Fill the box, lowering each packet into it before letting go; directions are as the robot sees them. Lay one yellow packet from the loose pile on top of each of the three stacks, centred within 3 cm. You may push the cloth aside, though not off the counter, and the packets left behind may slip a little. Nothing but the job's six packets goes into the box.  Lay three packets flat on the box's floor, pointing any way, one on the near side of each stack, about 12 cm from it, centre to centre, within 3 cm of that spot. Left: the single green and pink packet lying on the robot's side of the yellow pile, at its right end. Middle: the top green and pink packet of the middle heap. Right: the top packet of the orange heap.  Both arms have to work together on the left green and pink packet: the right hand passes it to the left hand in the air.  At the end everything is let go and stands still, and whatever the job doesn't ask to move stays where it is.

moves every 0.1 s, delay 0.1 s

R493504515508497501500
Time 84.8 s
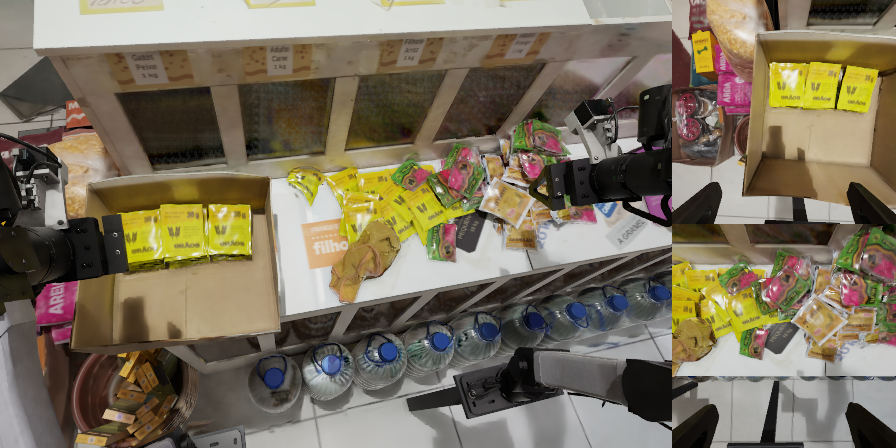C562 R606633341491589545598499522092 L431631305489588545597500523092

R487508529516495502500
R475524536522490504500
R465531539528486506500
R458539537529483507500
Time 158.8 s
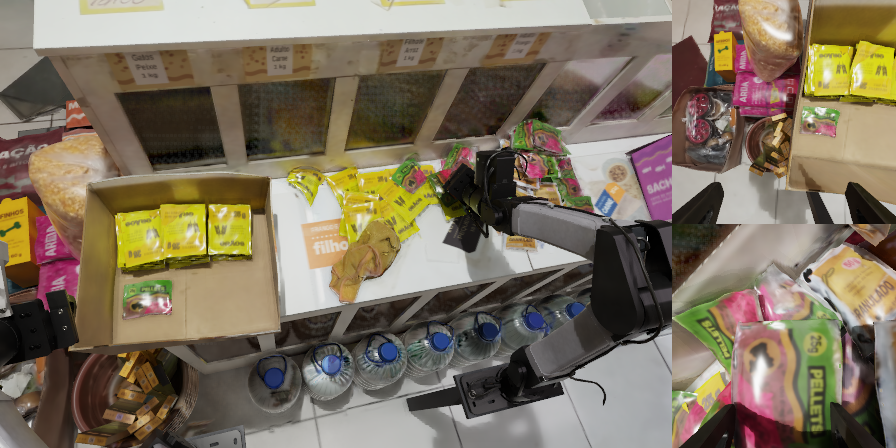C562 R595693381510569571583534456066 L415644287484582555596501527090

R500469495505503497500 L502500500
R501476495504503497500
R502483495502503497500
R504485496502504497500
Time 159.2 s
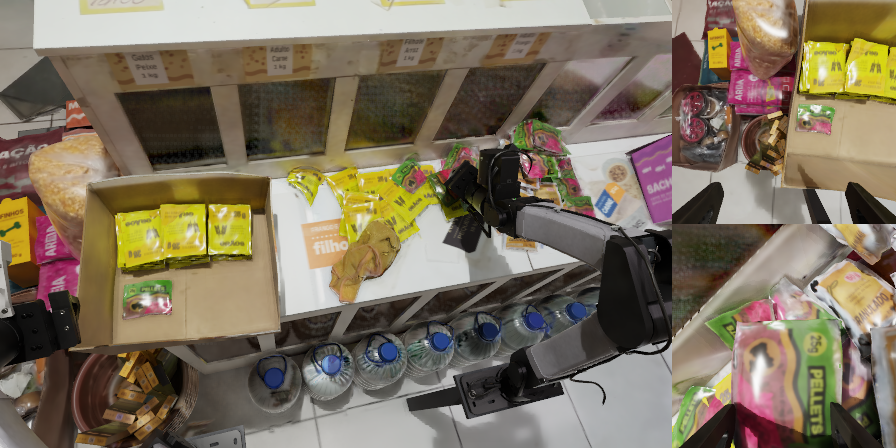C562 R595689380509567574583535458066 L416645287486583554596499526090

R504486496502504497500
R504485496502504497500
R504486496502503497500
R503487497502503498500
R503492498501502498500
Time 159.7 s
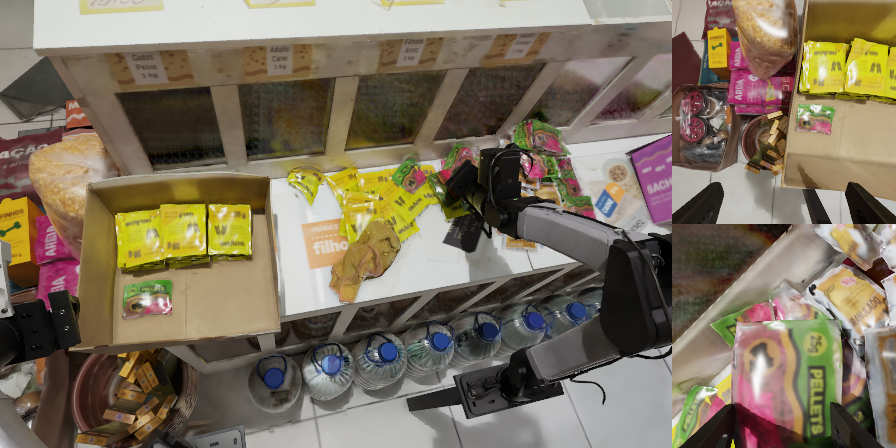C562 R595686380511566574583535457066 L416645287486583554596499526090

R502497499
hold
hold
R499498502
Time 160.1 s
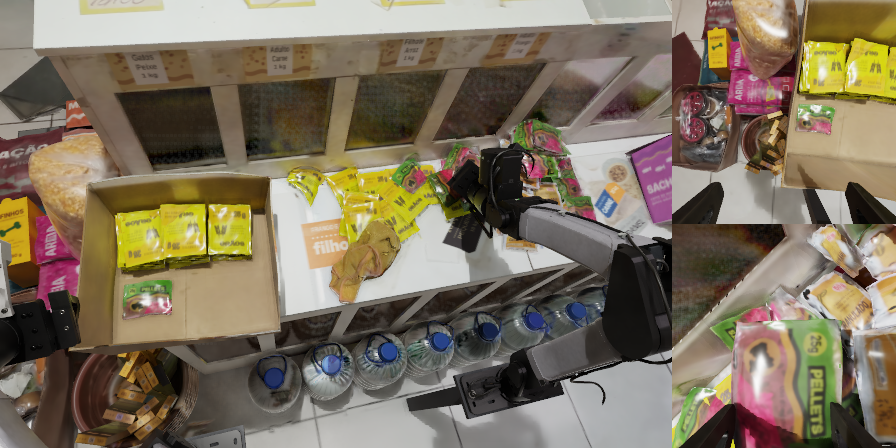C562 R596686379513566574583533456066 L416645287486583554596499526090

R498497502
R498497502
R499497502
R499497502
R499497502
R499497502
R499498502
R499498502
R499497502
R499498502
hold
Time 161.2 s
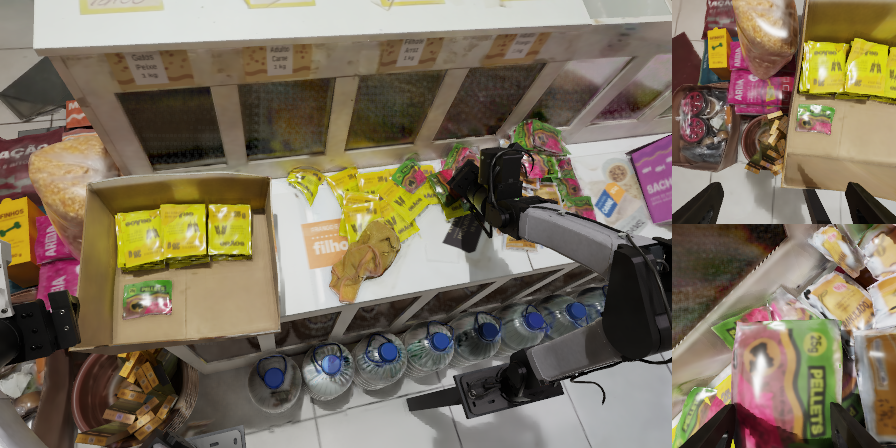C562 R596685379513566574583533456066 L416645287486583554596499526090

hold
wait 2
R493499492497498499500
R485498483494497497500
R468489472493492494500
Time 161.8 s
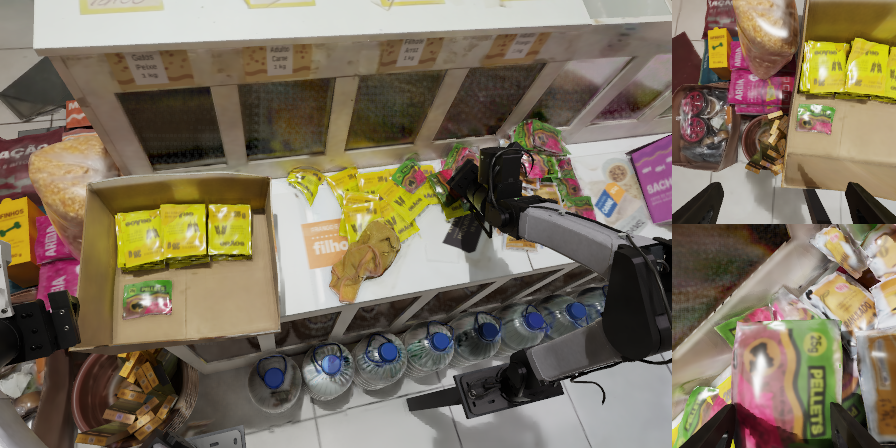C562 R594685378512566574584533457066 L416645287486583554596499526090

R457481464493489492500
R450475460493487491500
R449474459493487490500
R450475459493487490500
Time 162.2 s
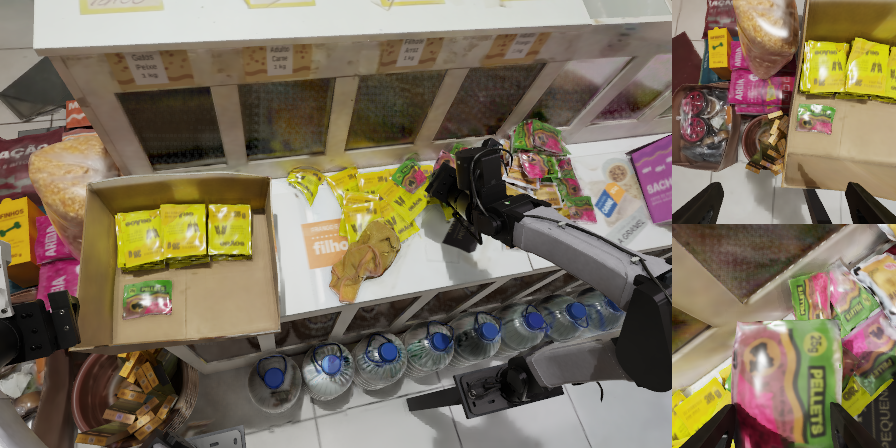C562 R576675369503567574591529471066 L416645287486583554596499526090

R452478458492487489500
R453479458492486488500
R453478460493486487500
R453480461493486486500
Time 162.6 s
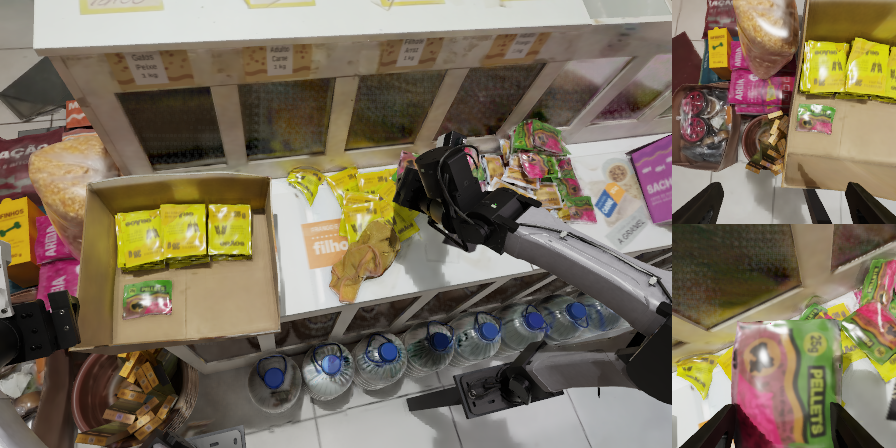C562 R553662358490568573597524490066 L416645287486583554596499526090

R452485462492486485500
R451492463491485483500
R450494463492485483500
R446497464494483483500
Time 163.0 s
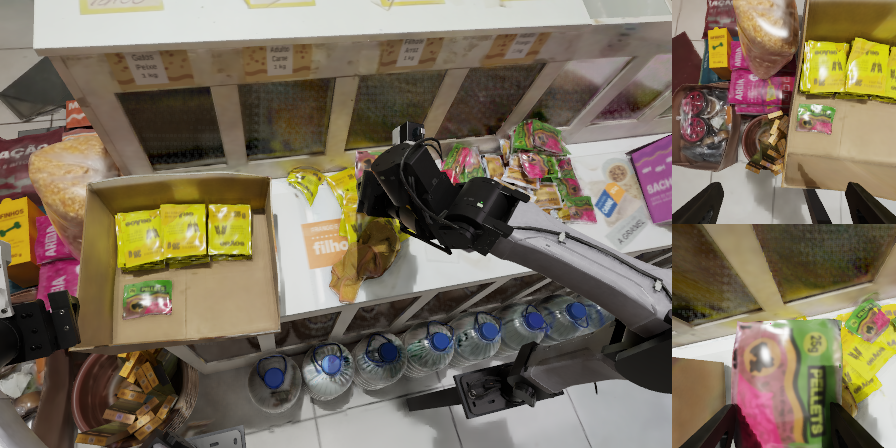C562 R531648346478569568597521510066 L416645287486583554596499526090

R441500466495482484500
R434511467498476483500
R429520468500471483500
R429535468502466482500
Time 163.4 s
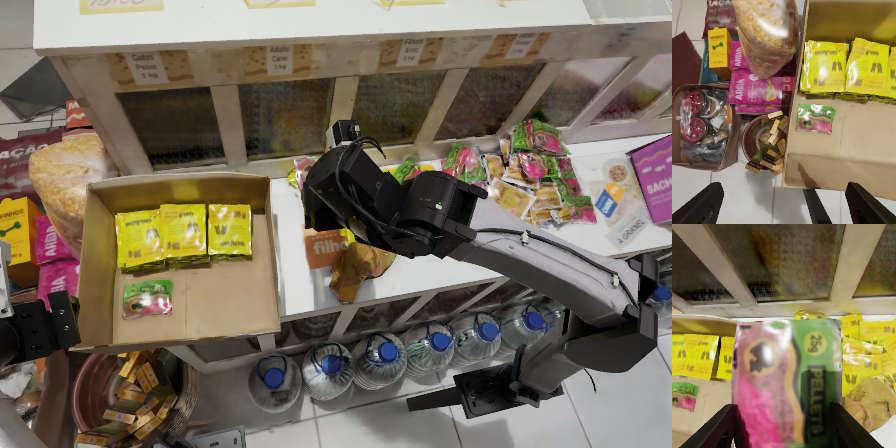C562 R507640335467570563593516532066 L416645287486583554596499527090

R426544468503463482500
R428554469504462483500
R427558471504461485500
R426561469504460488500
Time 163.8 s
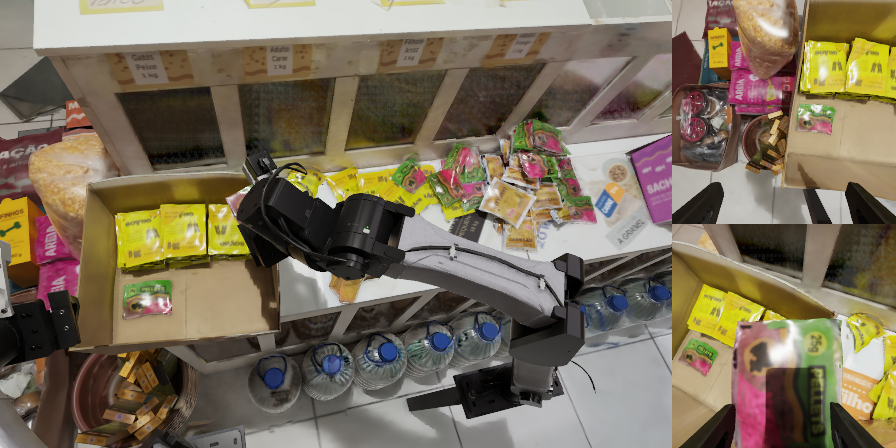C562 R485649324457574552579503562066 L416645287486583554596499527090

R423561468504458491500
R430568467501454495500
R438575467497451497500
R456579474494455497500
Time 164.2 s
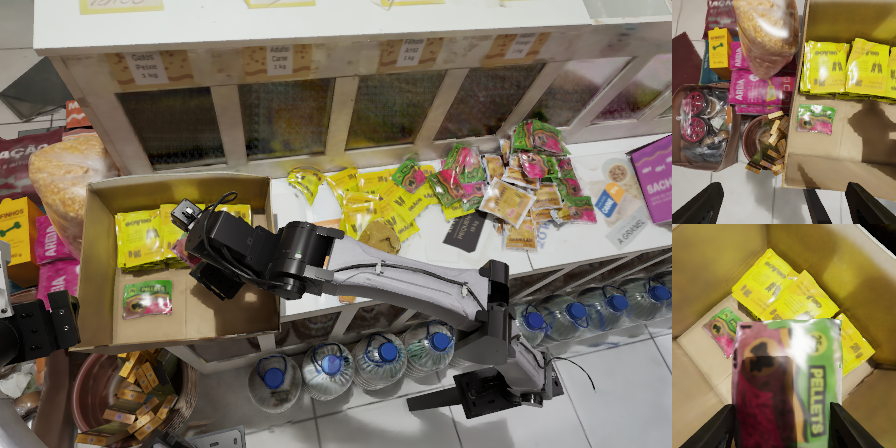C562 R465665315446576535549495587066 L416645287486583554596499527090

R468581480493460496500
R479574490494469496500
R486567498495476497500
R489554503496485499500
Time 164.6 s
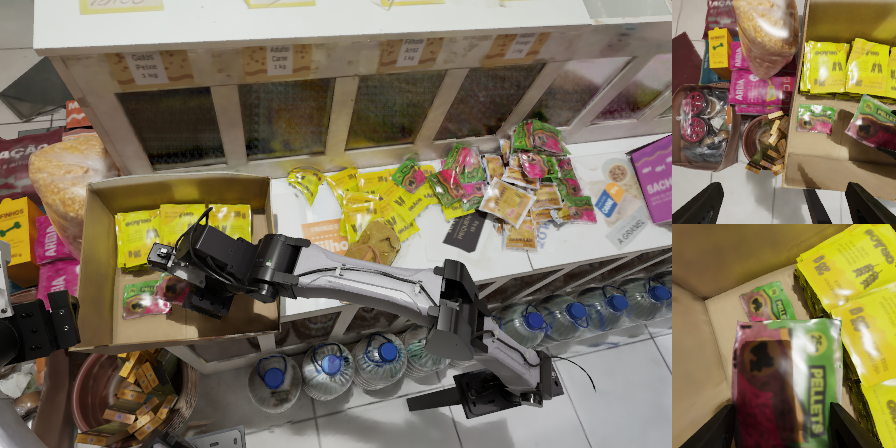C562 R456684309442581511517499599066 L416645287486583554596499527090

R490544504498492501500
R493537502498495501500
R497538501498497500500
R502544500497497497500
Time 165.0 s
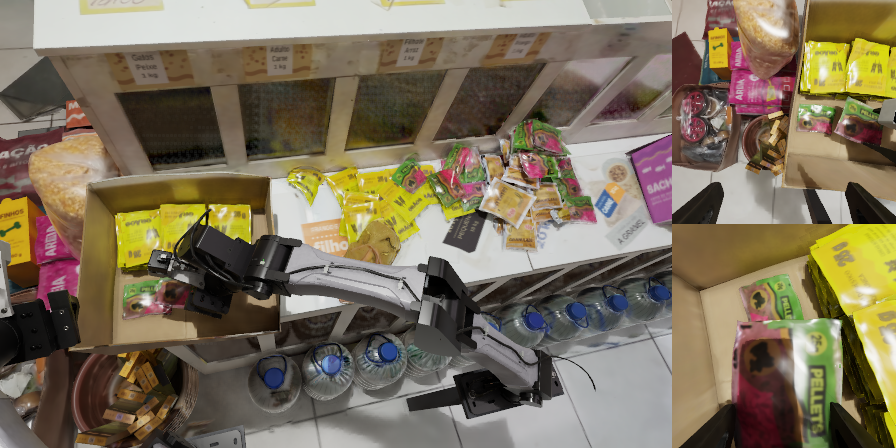C562 R454690310440580506510500599066 L416645287486583554596499527090

R506546499497497495500
R505540500497497495500
R504538500497497496500
R504536500497497496500
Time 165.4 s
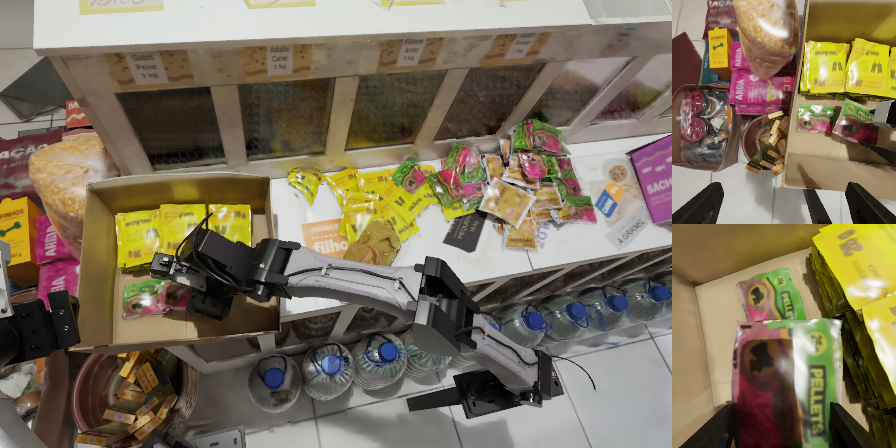C562 R454693309440580506510500599066 L416645287486583554596499527090

R504536500497497496500
R505537499497497495500
R505537499497497495500
R506533500497498495500
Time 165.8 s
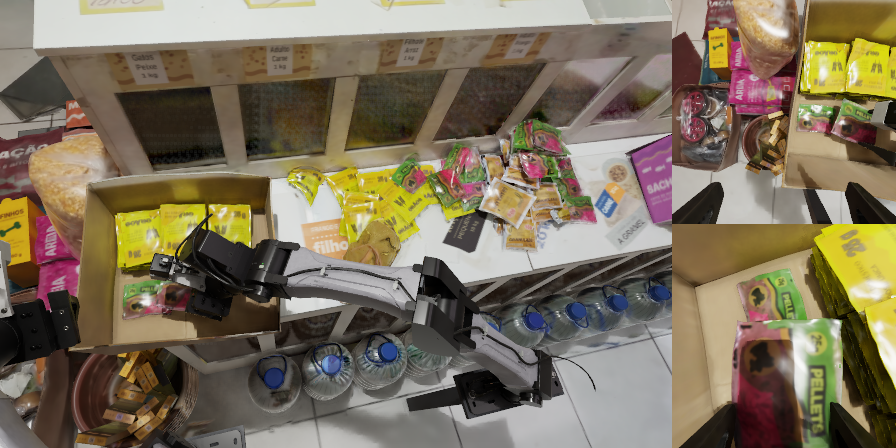C562 R454695309440580505509500600066 L416645287486583554596499527090

R505522501498498497500
R502506502
R498494502
R497492500
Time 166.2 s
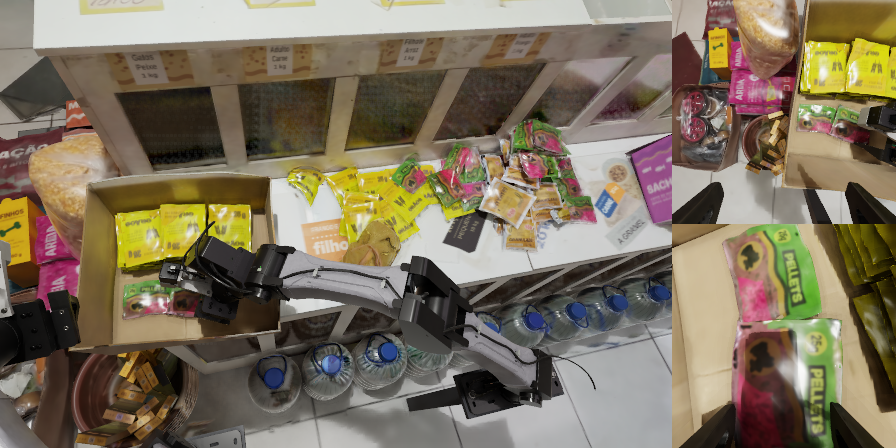C562 R456704309444583502507502600066 L416645287486583554596499527090

R498493499
R499494499
R499494499
R499494499
R499494499
R499495499
R499494500
R499495500
R499495500
R499495500
R500495501
R500495501
R500495501
R499495500
R499495500500501500514
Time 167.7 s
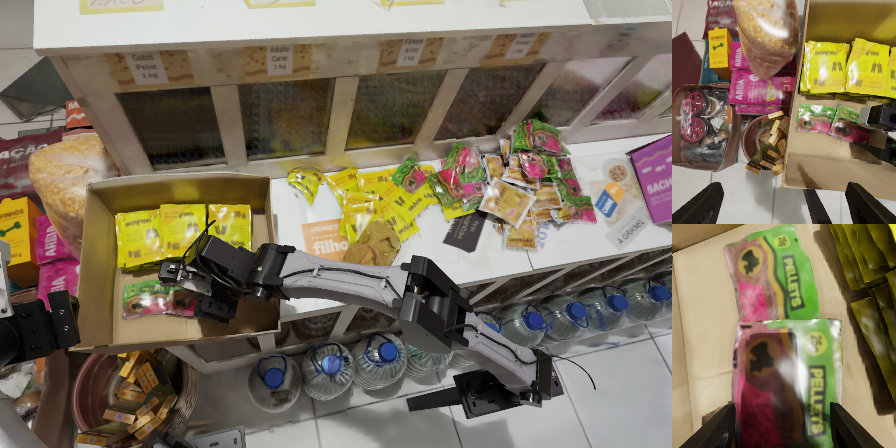C562 R455704310443582502507502600066 L416645287486583554596499527090

R500495500500501500511
R500496501500501500506
R501497501
R501497501
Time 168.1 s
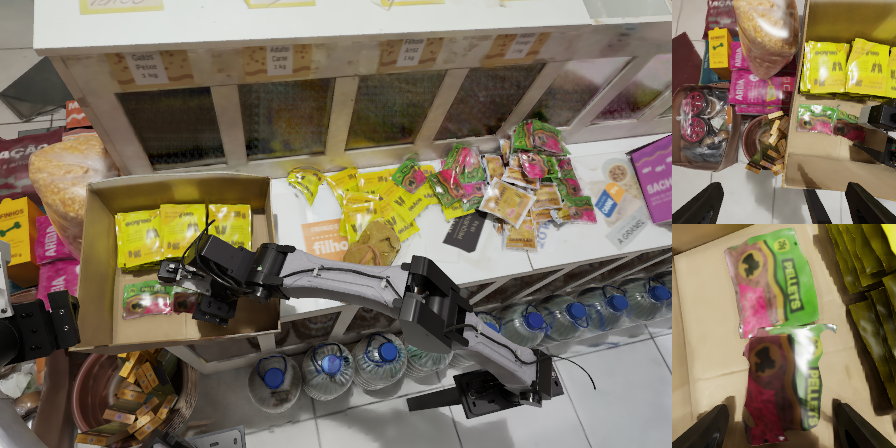C562 R455703310443582502507502600077 L416645287486583554596499527090

R501497501
R506490500499501497500
R512482500498502494500
R517459504498506495500
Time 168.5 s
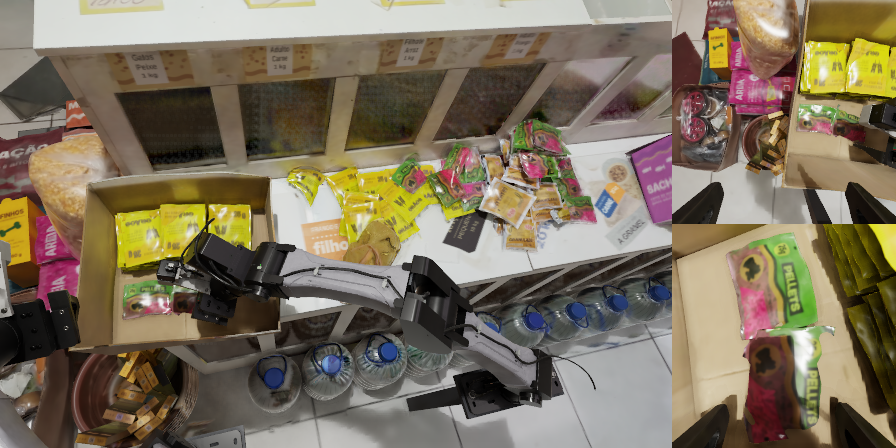C562 R455701310443582502507502600077 L416645287486583554596499527090

R523441507499510496500
R531427511499513498500
R535422515500515499500
R547430521500518498500
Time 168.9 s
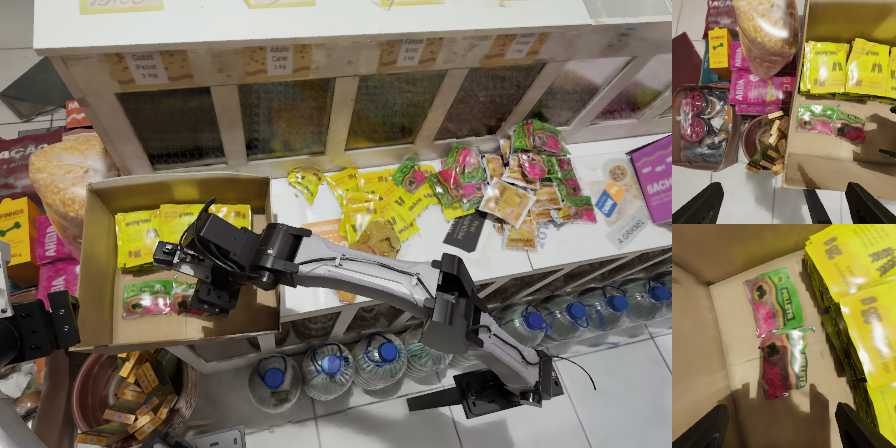C562 R459680310443582505513504599077 L416645287486583554596499527090

R557442525500520496500
R571463527499522492500
R580481528498523489500
R581498531498521489500
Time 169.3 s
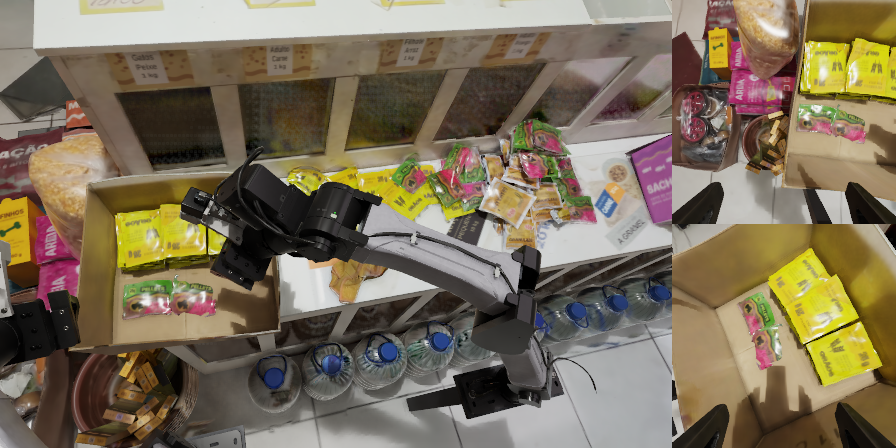C562 R475653316441579516530503595077 L416645287486583554596499527090

R577505534498520491500
R573514538502515496500
R570519541505510501500
R567528543508507503500
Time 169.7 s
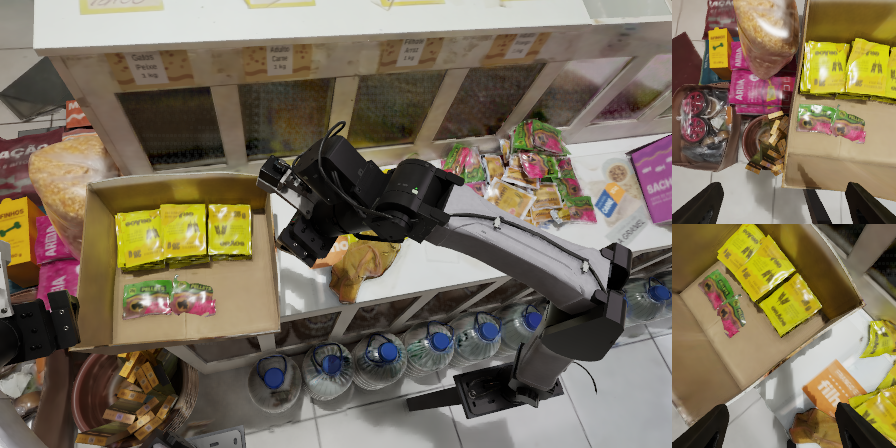C562 R502650326449583525547503588077 L416645287486583554596499527090

R561529546510504506500
R556532545510502506500
R554533543509500506500
R554533543509499506500
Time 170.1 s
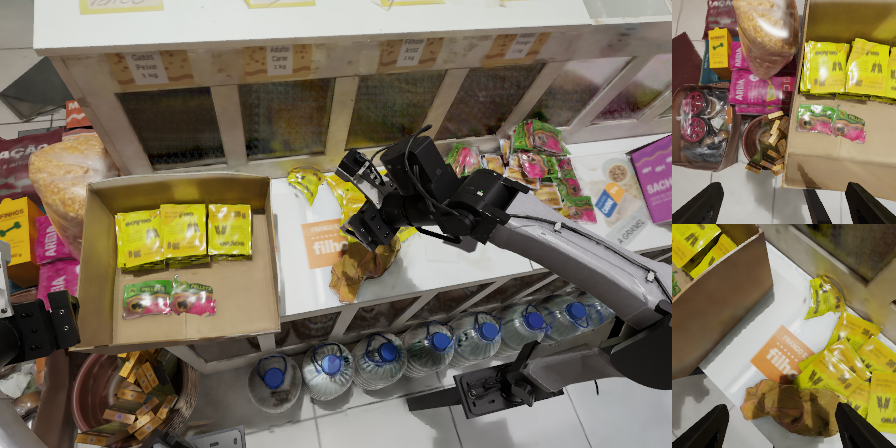C562 R529659339452580535558498582077 L416645287486583554596499527090

R556533542510499506500
R554532538509499505515
R550531534508499505515
R539527528506499504508
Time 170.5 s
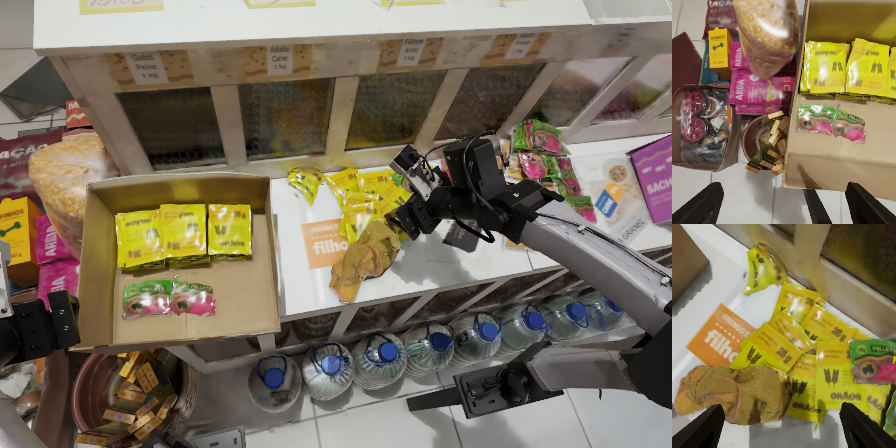C562 R552670352454577544565496576087 L416645287486583554596499527090

R533525523505499504500
R523521516504498503500
R518521513503497502500
R513520509501497502500
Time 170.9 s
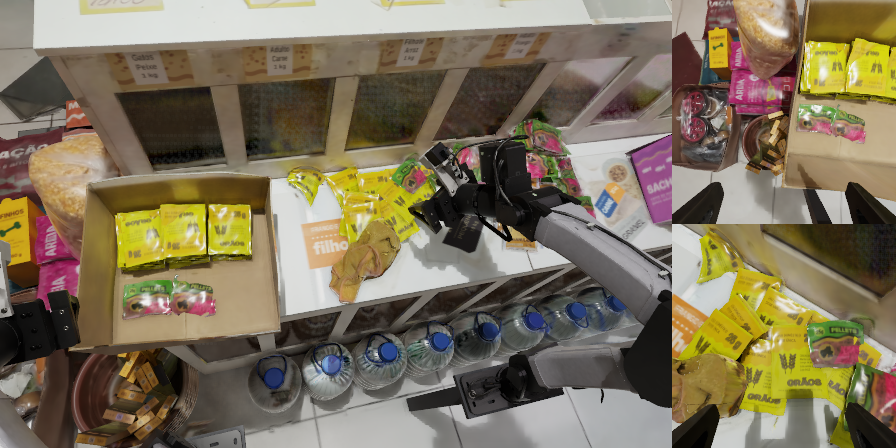C562 R565674359454574549569494572091 L416645287486583554596499527090

R510521507500497501500
R508524504499498501500
R506526502497498500500
R503526500497498500500
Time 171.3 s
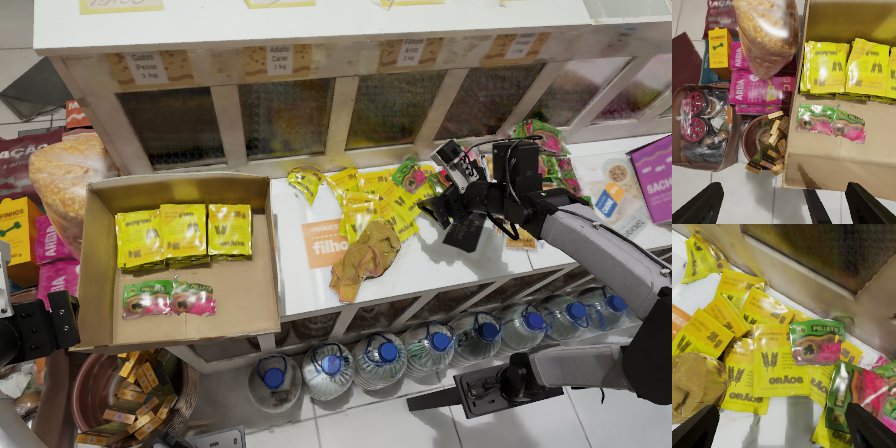C562 R570675362454572552570493571091 L416645287486583554596499527090

R500523500497497500500
R498523499497497501500
R498523499496497501500
R499523498496498500500
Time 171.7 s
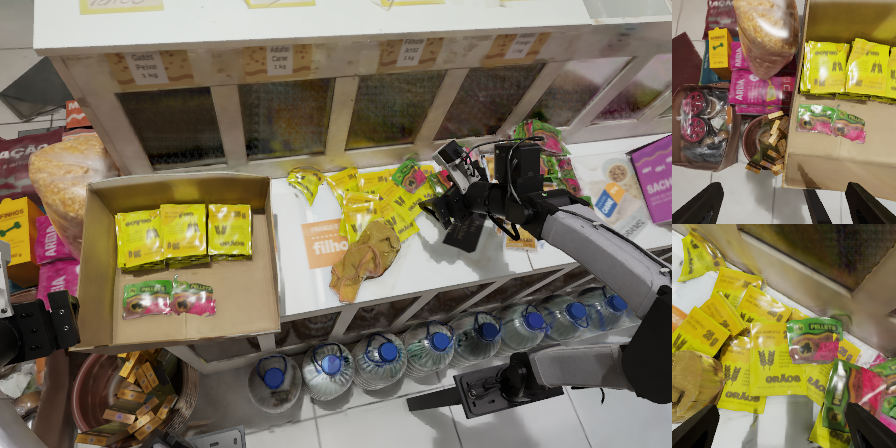C562 R571675363454572552570493571091 L416645287486583554596499527090

R499523498496498500500
R499520498497498500500
R499510499
R499502501
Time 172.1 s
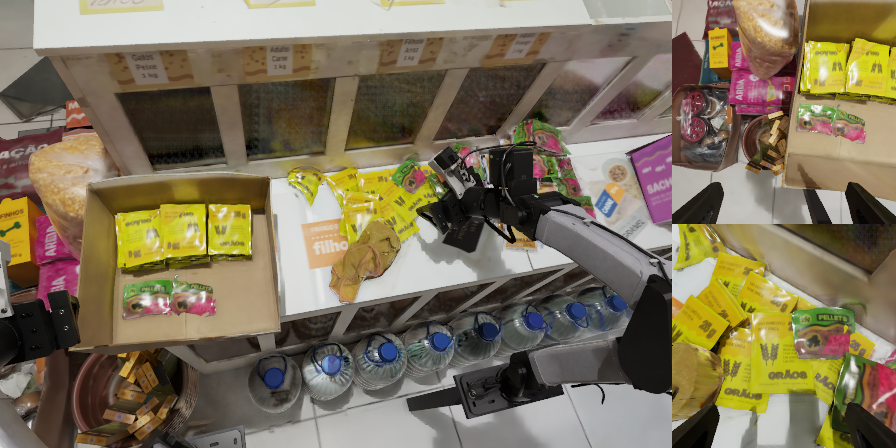C562 R571681362454574549569495572091 L416645287486583554596499527090

R499499501
hold
hold
hold
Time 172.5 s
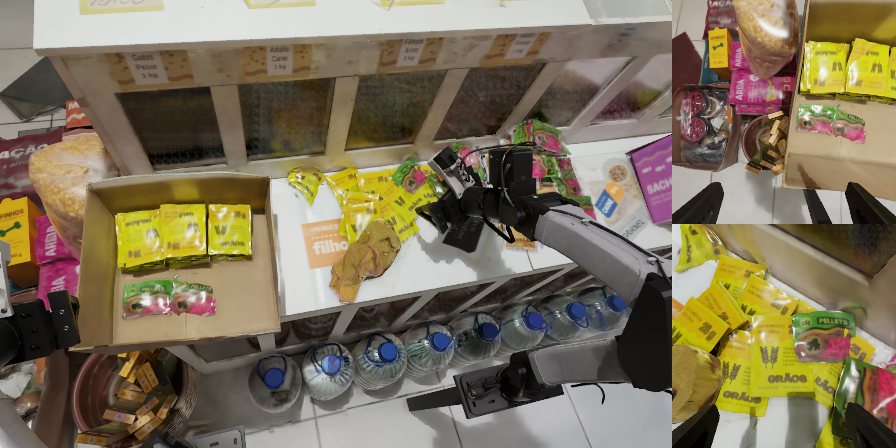C562 R570680362453573550568495573091 L416645287486583554596499527090

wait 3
R495501509506499506500
R489502518513498512500
R489513518513498514500
R490520516511499514500
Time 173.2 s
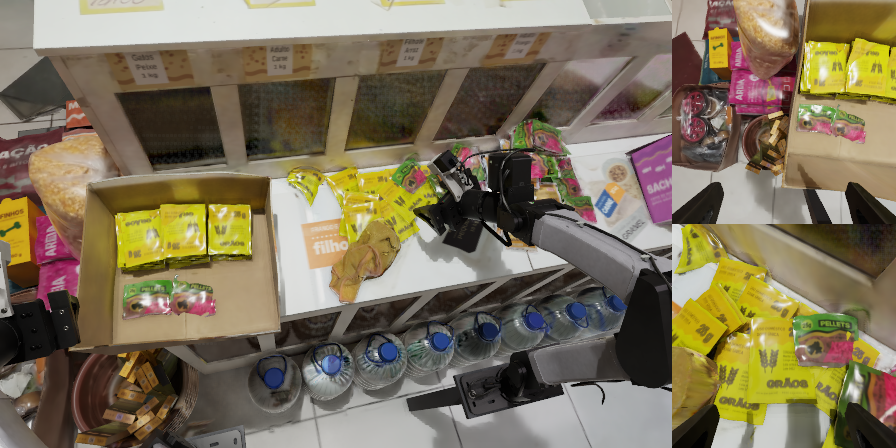C562 R569684363449569552568495574091 L416645287486583554596499527090

R492519513507500511500
R494517511505501508500
R495510511504501505500
R496508508502501503500
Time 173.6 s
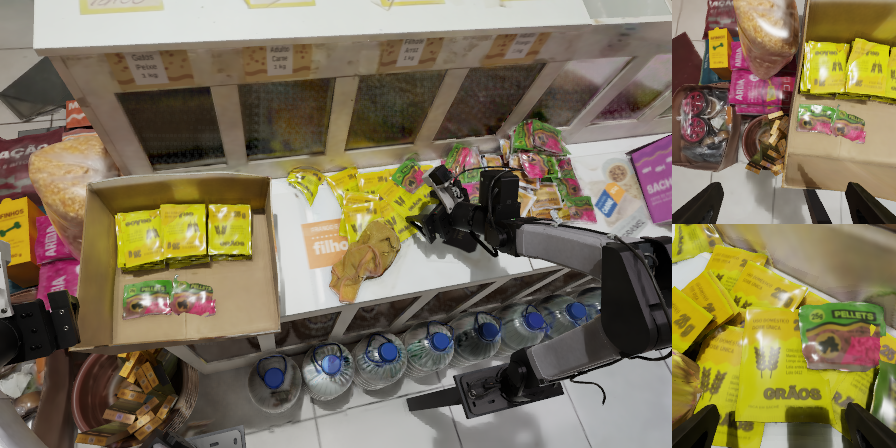C562 R568695364444563553567498574091 L416645287486583554596499527090

R497506507
R497506505
R497507503499501502500
R497507502
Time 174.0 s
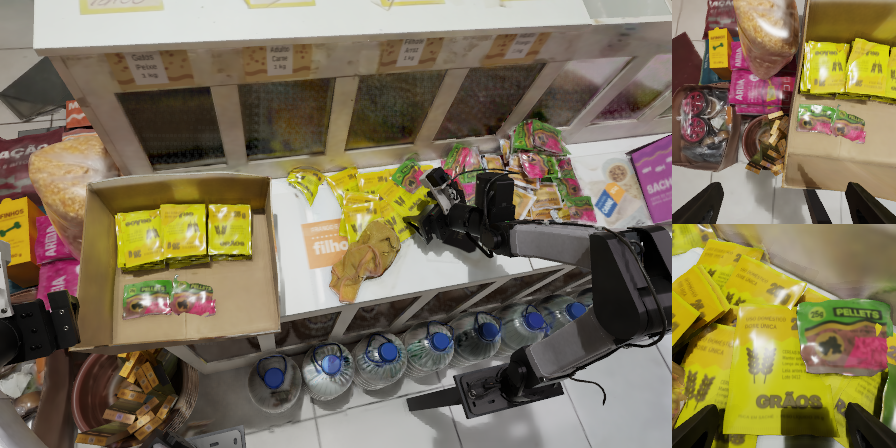C562 R568698366443562554567497574091 L416645287486583554596499527090

R497504501
R497502501
R498502500498501502495
R498502500498501501495
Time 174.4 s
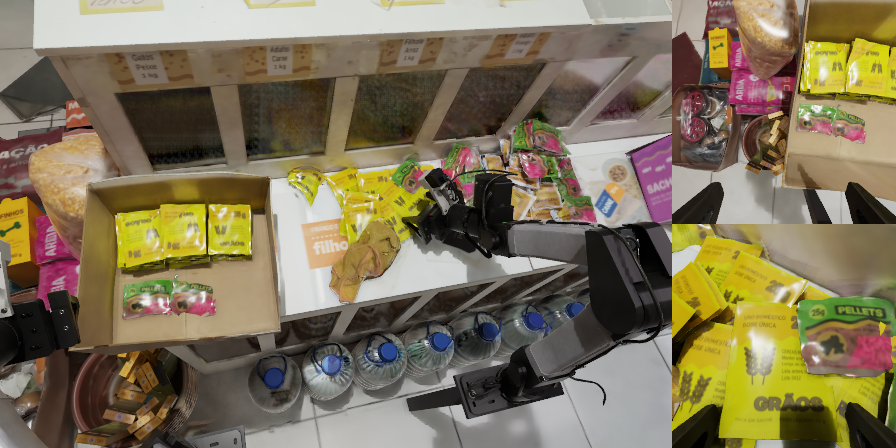C562 R568699366443562554567497574090 L416645287486583554596499527090

R498502500498501501493
R498502500498501501493
R498501500498501501493
R498501500499501501493
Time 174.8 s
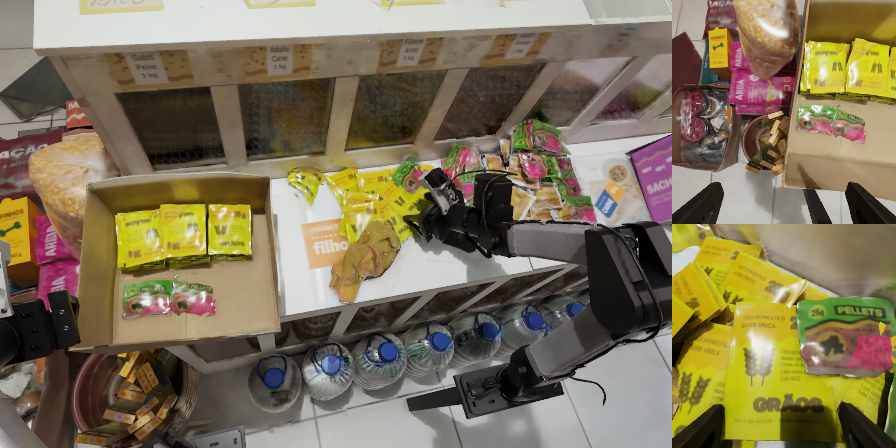C562 R567699366443562554567498574081 L416645287486583554596499527090

R499502500499501501493
R500502500499501500493
R500502499499500500493
R500502499499500500495
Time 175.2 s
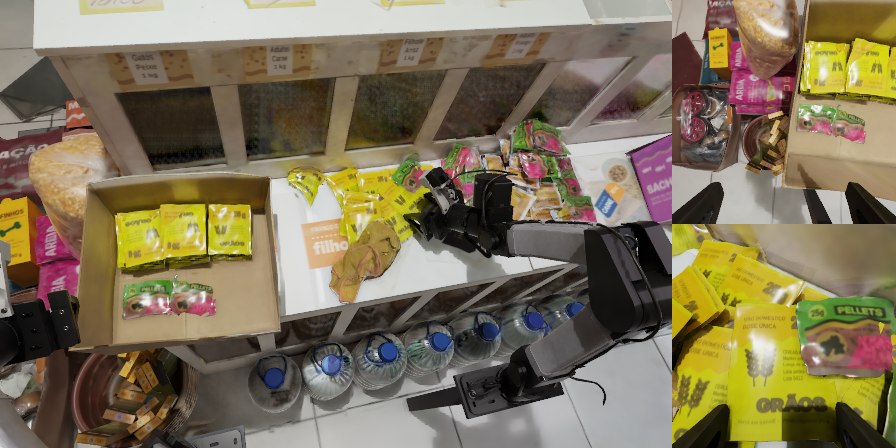C562 R567699367443561554568499573075 L416645287486583554596499527090

R500502499499500500495
R502496492497500499506
R505491485495500499500
R506483482495500499500
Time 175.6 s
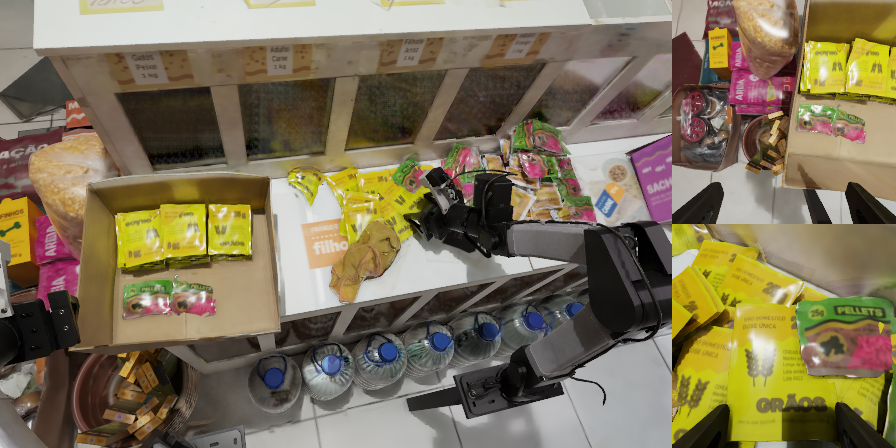C562 R567699366443562554568499573075 L416645287486583554596499527090

R507475482497500499500
R506469488502499500500
R505468493504499500500
R504477496504499500500
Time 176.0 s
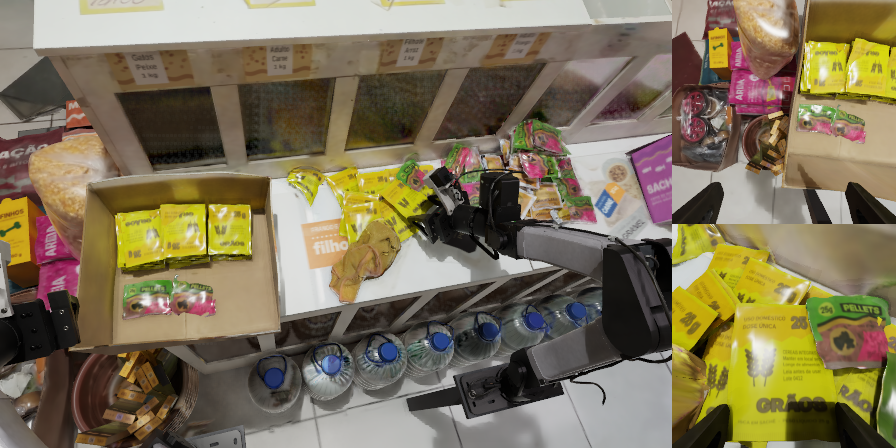C562 R568694362443564552568502573075 L416645287486583554596499527090

R503483498503499500500
R503485500504499500500
R502485501504499500500
R502484502505499501500
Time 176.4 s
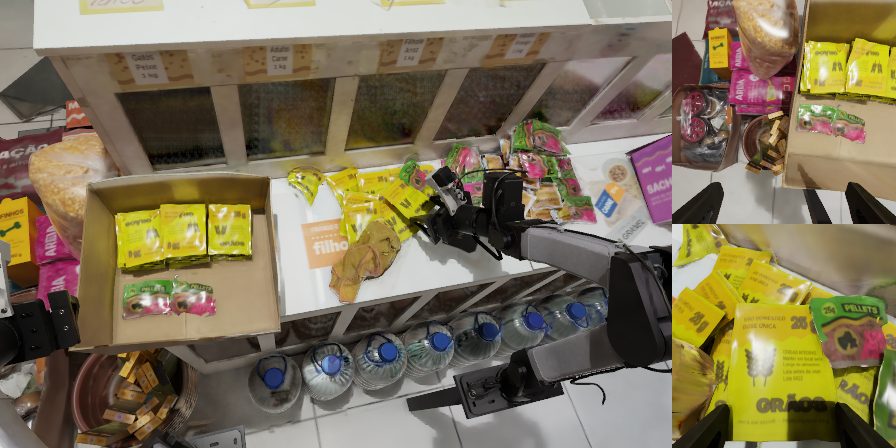C562 R569693361443565551568502573075 L416645287486583554596499527090

R502484502505499501500
R502485502505499501500
R500489501503499500500
R500495500
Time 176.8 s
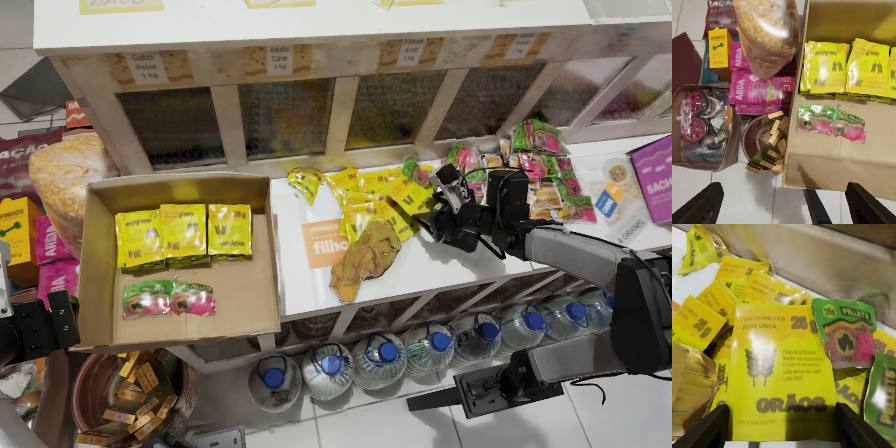C562 R569689362443562553569501573075 L416645287486583554596499527090

hold
hold
R499498502
R499498502
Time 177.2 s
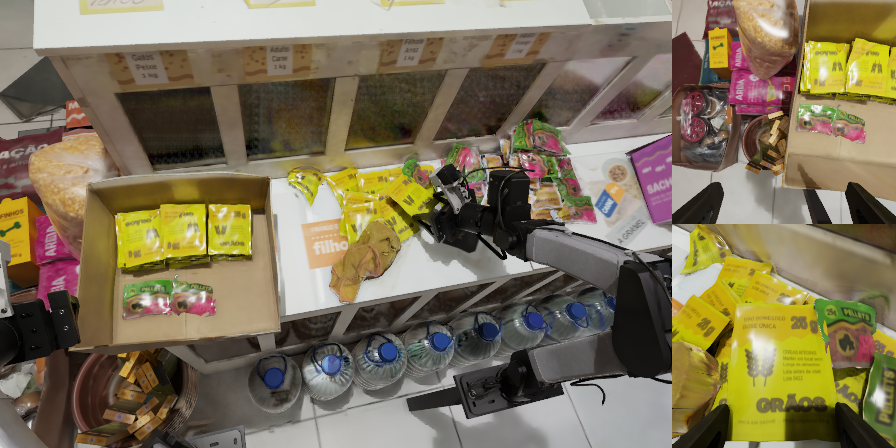C562 R569689361443563553568500573075 L416645287486583554596499527090

R499498502
R499498502
R500498502
R500498502
R500498502
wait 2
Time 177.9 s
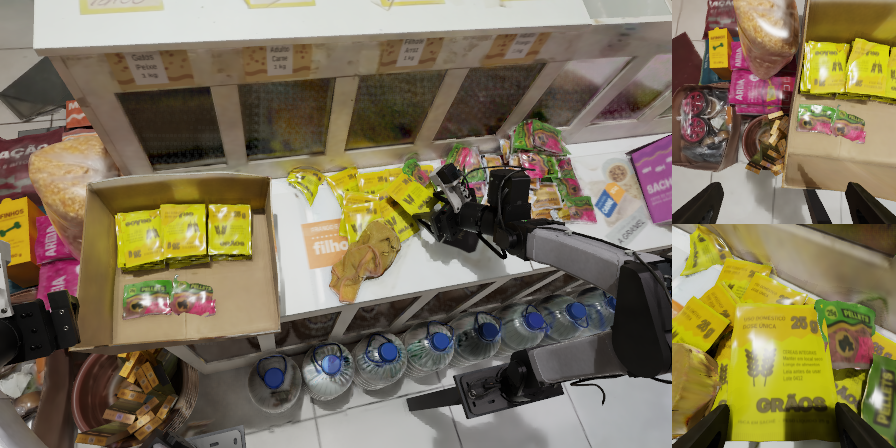C562 R569689362443562553568500573075 L416645287486583554596499527090

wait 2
R497497497499506499500
R493494493497511497500
R480481486498515496500
R469473479498517495500
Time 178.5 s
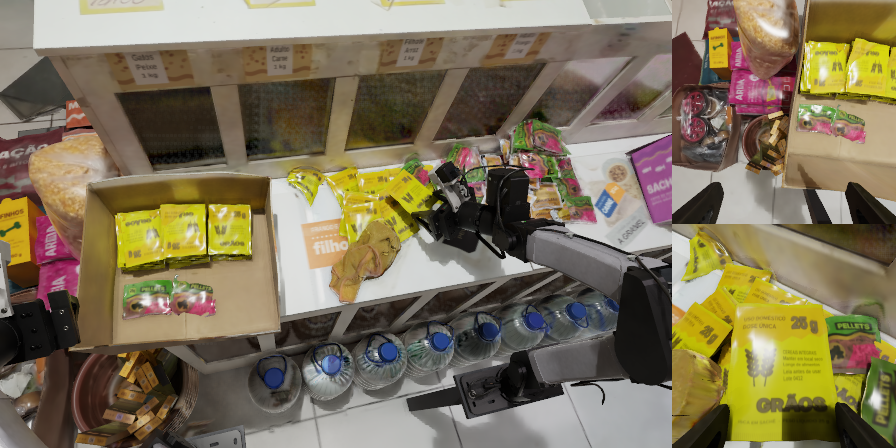C562 R567686361445563555570499572075 L416645287486583554596499527090

R461465475499518495500
R461461477501519495500
R462460478501520495500
R463461478502520494500
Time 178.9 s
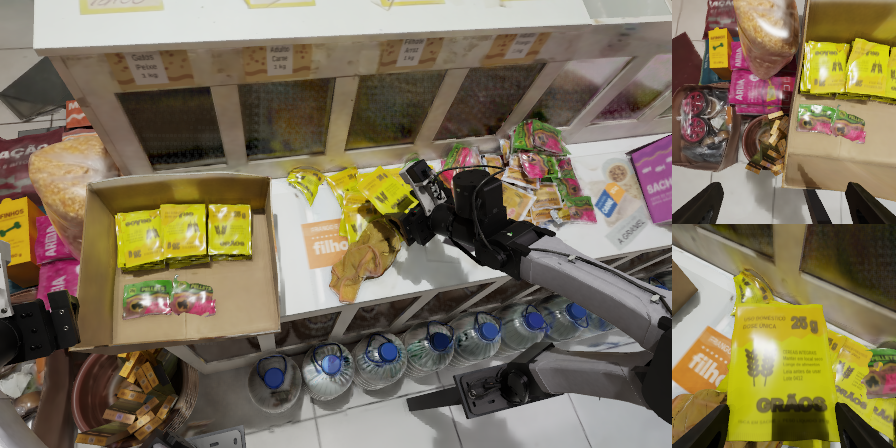C562 R548671351448562559572495569075 L416645287486583554596499527090

R464461478502520494500
R463463478503519493500
R463469479502519492500
R462473480502519491500
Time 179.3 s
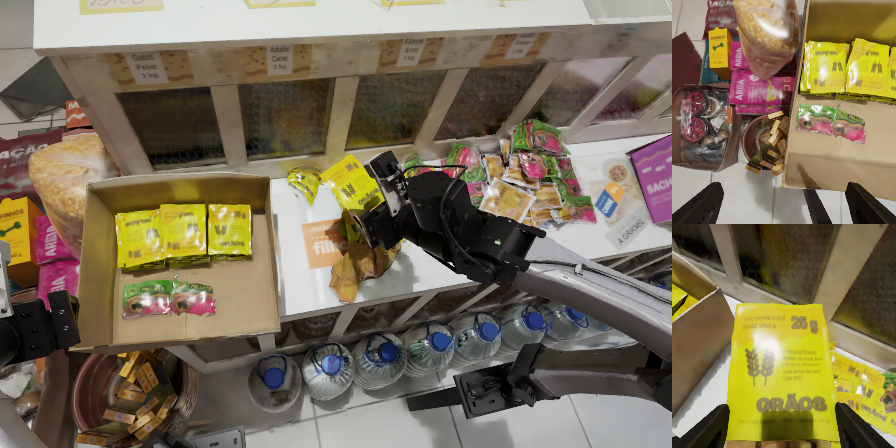C562 R528652341451558566577492564075 L416645287486583554596499527090

R458478480503519493500
R454482480505520494500
R450502480503521497500
R448519480502523500500
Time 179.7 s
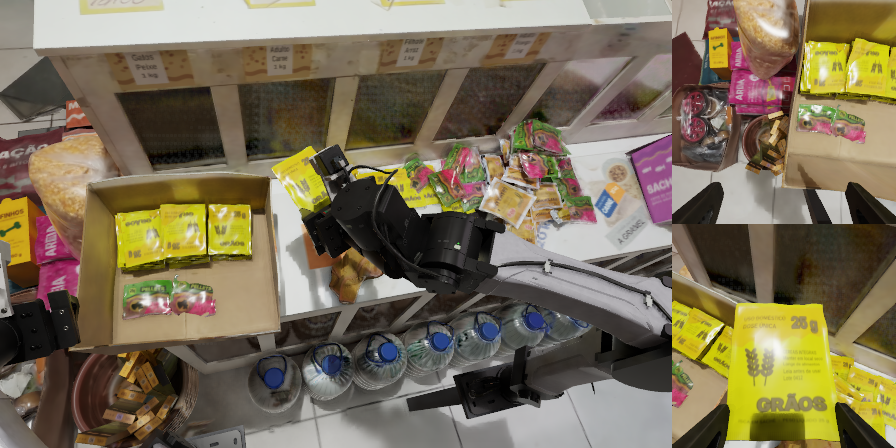C562 R507638331456556571581491557075 L416645287486583554596499527090

R452545483500523500500
R455561484500523499500
R458567488501522500500
R458565490502520502500
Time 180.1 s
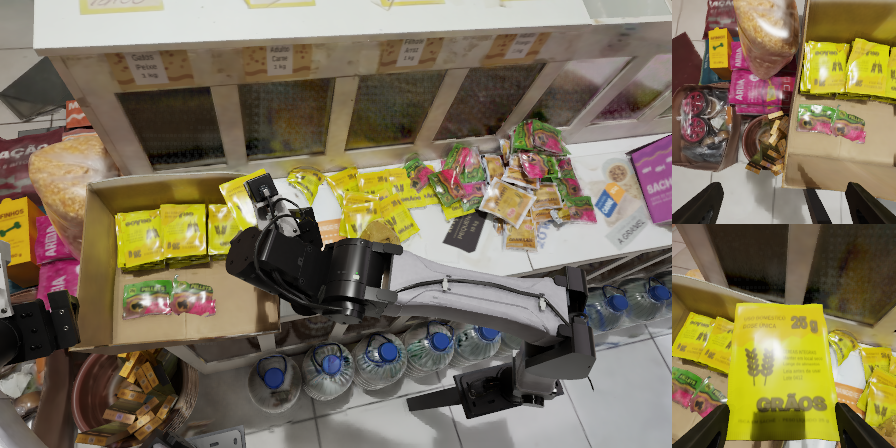C562 R485648323465557574589496546075 L416645287486583554596499527090

R463556504503520508500
R466548516505521514500
R476545530506522515500
R479545537507521516500
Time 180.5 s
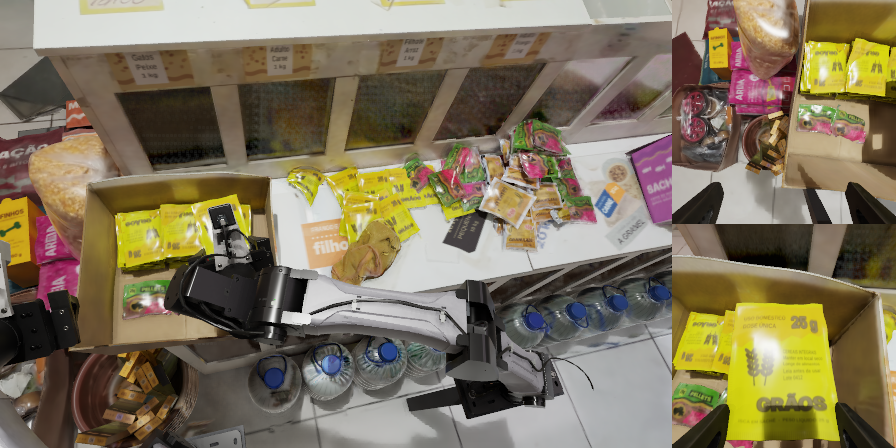C562 R470664321470556577594505533075 L416645287486583554596499527090

R489546535506516508500
R497545530504512501500
R502540521504509498500
R503536514504507498500
